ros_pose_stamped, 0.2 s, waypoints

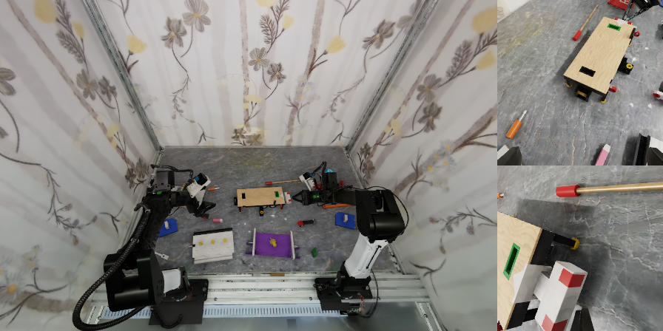R 378 -178 39, 31 73 -61, 41 -68 -61, 0. L 304 217 177, 41 -70 -58, -86 -51 0, 94. Camera -127 63 893, 64 -2 -77, -1 -100 1
right_pose: {position: {x: 0.3776, y: -0.1777, z: 0.0393}, orientation: {x: -0.886, y: -0.132, z: -0.229, w: 0.380}}
right_gripper: {position: 0.0000}
left_pose: {position: {x: 0.3040, y: 0.2168, z: 0.1769}, orientation: {x: 0.773, y: -0.438, z: 0.398, w: 0.229}}
left_gripper: {position: 0.0944}

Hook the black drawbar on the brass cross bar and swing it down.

right_pose: {position: {x: 0.3633, y: -0.1919, z: 0.0486}, orientation: {x: -0.915, y: -0.035, z: -0.199, w: 0.350}}
right_gripper: {position: 0.0150}
left_pose: {position: {x: 0.3041, y: 0.2170, z: 0.1770}, orientation: {x: 0.773, y: -0.439, z: 0.398, w: 0.228}}
